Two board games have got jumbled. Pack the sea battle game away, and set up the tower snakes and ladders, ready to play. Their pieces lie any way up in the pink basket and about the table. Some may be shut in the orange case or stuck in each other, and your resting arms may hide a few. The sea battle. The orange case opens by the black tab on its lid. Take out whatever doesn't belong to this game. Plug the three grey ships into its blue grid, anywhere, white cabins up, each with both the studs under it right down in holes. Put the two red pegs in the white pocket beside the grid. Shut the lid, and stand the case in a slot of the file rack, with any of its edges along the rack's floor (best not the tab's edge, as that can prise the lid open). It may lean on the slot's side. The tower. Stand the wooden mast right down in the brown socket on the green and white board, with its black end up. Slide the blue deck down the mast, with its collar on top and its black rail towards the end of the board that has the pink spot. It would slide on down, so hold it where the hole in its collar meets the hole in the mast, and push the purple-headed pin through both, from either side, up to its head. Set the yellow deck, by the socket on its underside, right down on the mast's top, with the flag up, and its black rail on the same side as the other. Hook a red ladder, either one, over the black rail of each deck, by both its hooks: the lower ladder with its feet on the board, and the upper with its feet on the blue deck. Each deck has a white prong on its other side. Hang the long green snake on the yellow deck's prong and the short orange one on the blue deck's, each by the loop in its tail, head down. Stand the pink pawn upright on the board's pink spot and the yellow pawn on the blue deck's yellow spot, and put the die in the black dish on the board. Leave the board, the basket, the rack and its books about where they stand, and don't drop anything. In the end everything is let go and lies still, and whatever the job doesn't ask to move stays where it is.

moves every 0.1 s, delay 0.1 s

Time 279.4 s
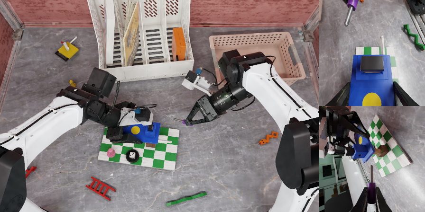C565 R520678318426558467543579543012 L489689316570571489487498401064

L498513499
L498513499
L498513499
L498512499
L498512499502501503490
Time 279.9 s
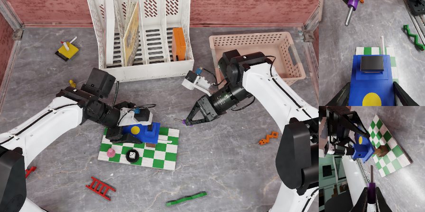C565 R520678318426558467543579543012 L488690316571570489487498401064

L498512499502501503490
L498512499502501503490
L498512499502501503490
L498512499502501503490
L498512499502501503490
L498508498502501502490
L497504498
L497500498
L497496498
L497502498
L497508498
L497511498
L497513497
L497513497
L497513498
L497512498502501503490
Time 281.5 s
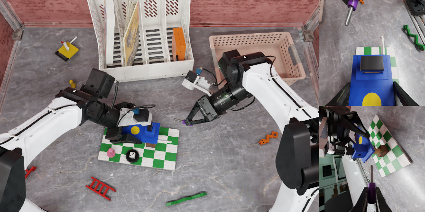C565 R520678318426558467543579543012 L488690316571569489487499401064

L497513498501501503490
L497512498501501503490
L497513498501501503490
L497512498501501503490
L497513498501501503490
L497513498501501503490
L497513498501501503490
L497513498501501503490
L497512498501501503490
L497512498502501503490
L497509498
L498505498
L498500499
L498496499502501502490
L498502499
L498508499
L498510499
L498513499
L498512499
L498512499
L498512499
L498512499
L499512499
L498512499
L498512499
L498512499
L498512499
L498512499
L498512499
L498512499
L499512499
L498508499
L498504499501500503490
L499500499
L499496500
L499502500
L499508500
L498510500
L499512499
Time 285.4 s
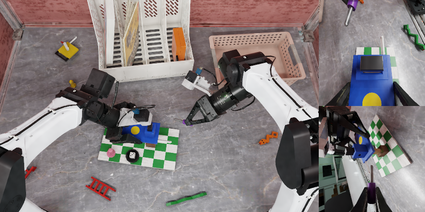C565 R520678318426558467543579543012 L488690316571570490486499401064

L499512499
L498512499
L498512499
L498512499
L498512499
L498512499
L498512499
L498512499
L498512499
L498512499
L498512499
L498512499
L498512499
L498510499501501503490
L498508499501501504490
L499506499501500505490
L499504499501500506490
L499502499501501506490
L499501500501501507490
L499502500501500506490
L498504499500500504490
L498506499500500503490
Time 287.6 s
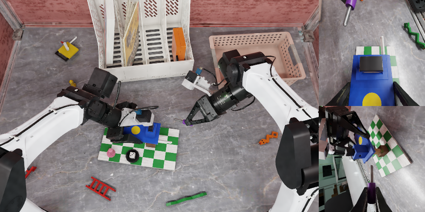C565 R520678318426558467543579543012 L489690316569572490486500401064

L498508499
L498509500
L498510499500500502490
L499511499500500501490
L499511499
L499510499
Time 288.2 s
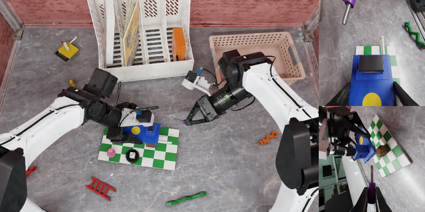C565 R520678318426558467543579543012 L489690316569572490486499401064

L499509499
L499509499
L498509499
L499509499
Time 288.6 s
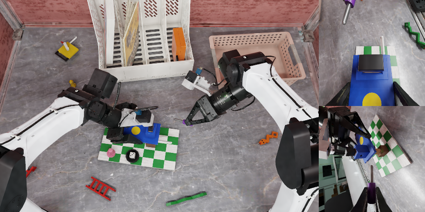C565 R520678318426558467543579543012 L489691316569571490486499401064

L499508499
L498508499
L498508499
L498508499
L499508499
L499508499
L498508499
L498508499
L499508499
L498507499
L497506498
L496506498500500503490
L496505497500500504490
L495505497500500504490
L495504497500500504490
L495505497500500504490
L495506497500500503490
L495507497500500503490
L496508497500500503490
L496508497500500503490
L496508497500500503490
L496508497500500503490
L496508497500500503490
L496508497500500504490
L496508497500500504490
L496508497500500504490
L496508497500500504490
L496508497500500504490
L496508497500500504490
L496508497500500504490
L496508497500500504490
L496508497500500504490
L496503498500500503490
L496499498500500502490
L497499498
L497499498
L497499498
L497499498
L497499498
L497499498
L497499498
L497499498
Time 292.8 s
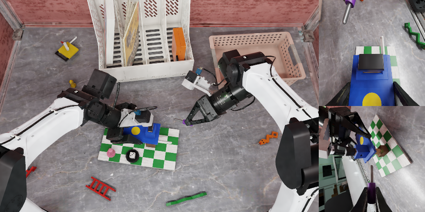C565 R520678318426558467543579543012 L488691316569572490486499401064

L498497498
L499497498
L499497498
L499497499
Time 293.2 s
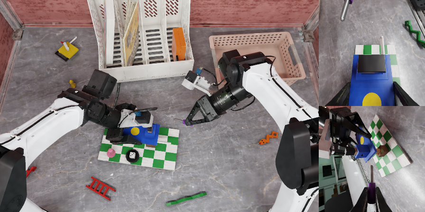C565 R520678318426558467543579543012 L488691315568572490486500401064

L499497500
L499498500
L500500499499500500490
L500502499
L500504499498500500490
L500503499
L500503499
L500503499
L500503499
L500503499
L500503499
L500503499
L500503498
L500503498
L501503498
L500503498
L500503499
L500503500
L501502500
hold
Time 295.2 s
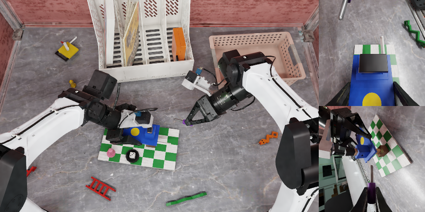C565 R520678318426558467543579543012 L488692315568572489486499401064

hold
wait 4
R498504495506493506490 L500500500
R497507491513486512490 L500501500
R492520483518480519490
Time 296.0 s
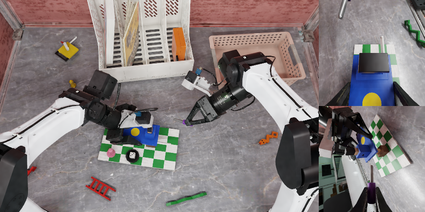C565 R520679317426558466539578548012 L488692315568572489486498401064

R487529478522477524490
R480525484518481521490
R475514494515487516490
R472502504512493512490
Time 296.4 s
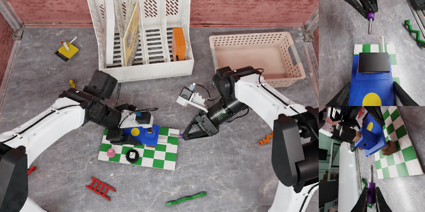C565 R516687311425551459516575564012 L488692315568572489486498401064

R474497506507497509490
R482497506503500506490
R490497506501501504490
R494497506500502503490
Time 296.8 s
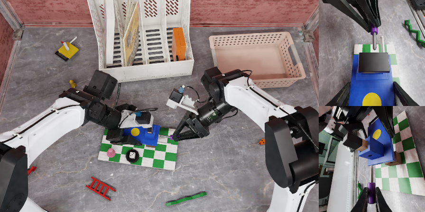C565 R511687311424550459510571569012 L488692315568572489486498401064

R496497505500502503490
R496496504499502503490
R496496503499501503490
R497497502
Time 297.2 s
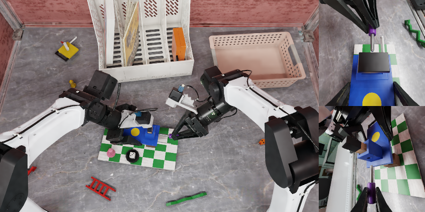C565 R510687311423549460509571569012 L488693315568572489486498401064

R498498502
R499498502
R499498502
hold
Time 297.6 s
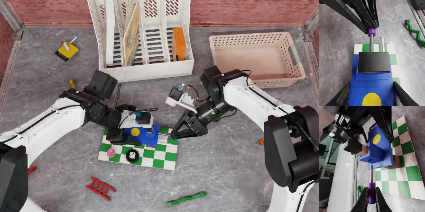C565 R510686312422548460508572569012 L488693315568572489486498401064

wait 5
R499499499
R496498498
R496498498
R497498499
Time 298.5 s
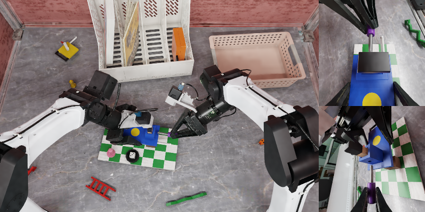C565 R509686312422548459509572568012 L488693315568572489486498401064

R498498500
R499498501
R499498501
R499498501
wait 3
R499498500
R498498500
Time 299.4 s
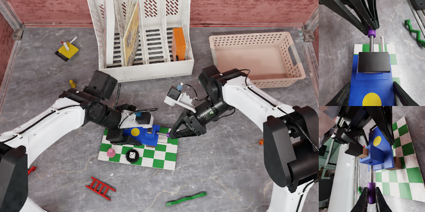C565 R509686312422548459509572568012 L488693315568572489486498401064

R498498500
R499498500
R500498500
R500498501
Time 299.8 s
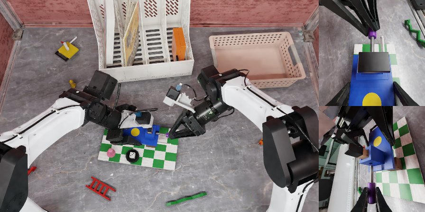C565 R508686312422548460509572569012 L488693315568572489486498401064

R500498501
R500498500
R500498500
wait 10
R498500500
R496500501
R494500501
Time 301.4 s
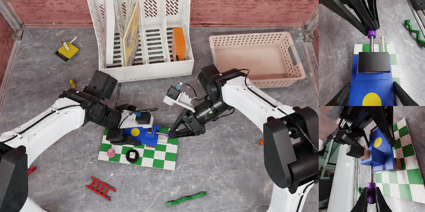C565 R508686312422548460509572569012 L488693315568572489486498401064

R492500501
R494500502
R496500502
R497500501
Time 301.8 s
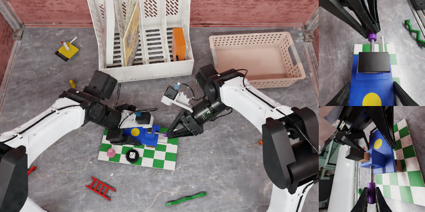C565 R507686312422548460509572569012 L488693315568572489486498401064

R497500501
R497500501
R497500501
R498500501
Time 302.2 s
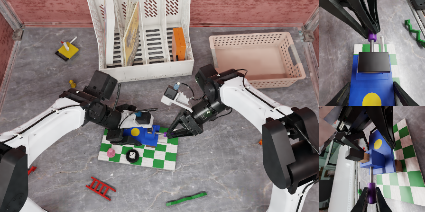C565 R507686312422548460510572568012 L488693315568572489486498401064

R498500501
R498500501
hold
hold
hold
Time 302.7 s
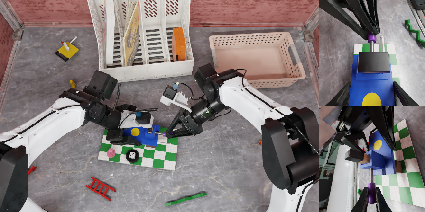C565 R506686312422549460509571569012 L488693315568572489486498401064

hold
R493500501
R487500502
R483499503
R482499503500501502490
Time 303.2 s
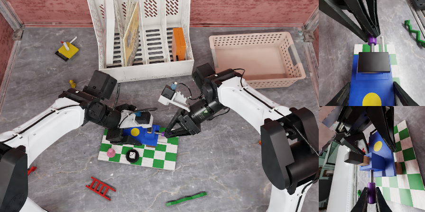C565 R504686312423549460510572569012 L488692315569572489486498401064

R483499503
R483500502
R489500502
R493500501
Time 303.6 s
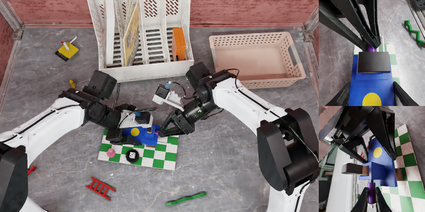C565 R500686313422549461509571570012 L488692315569572489486498401064

R496500501
R497500501
R497500501
R497500501
R497500500
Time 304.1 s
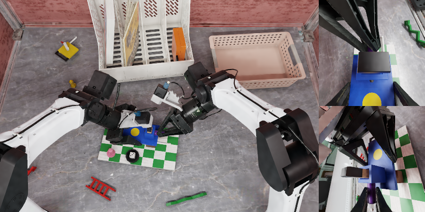C565 R500686313422549461510571570012 L488692315569572489486498401064

R498500500
R498500500
hold
hold
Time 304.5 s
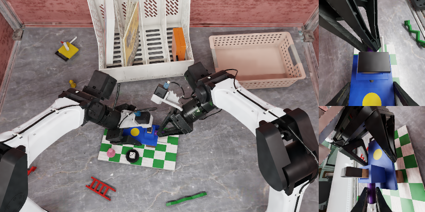C565 R500686313422549461510572569012 L488692315569572489486498401064

hold
hold
hold
L500500500500500501525
L500500500500500501525
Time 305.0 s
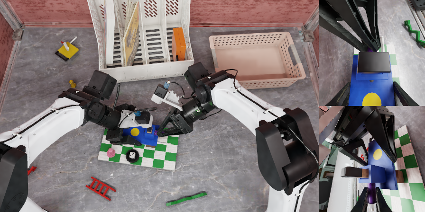C565 R500686313422548461510572569012 L488692315569572489486498401065

L500500500500500501522
L499500502
L499500503
L499500503
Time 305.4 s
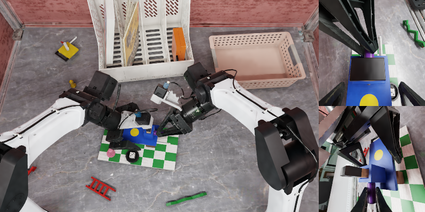C565 R499686313422548460509572569012 L488693314568572487485497401086

L499499503
L499499503
L500499502
L501499502
L501499502
L500499502
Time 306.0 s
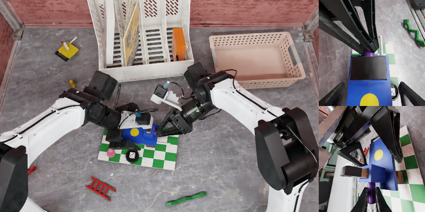C565 R499686313422548460509572569012 L488693315568573488486497401086

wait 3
R499499500
R498499500
R498499500
R498499500
R498499500
R498499500
hold
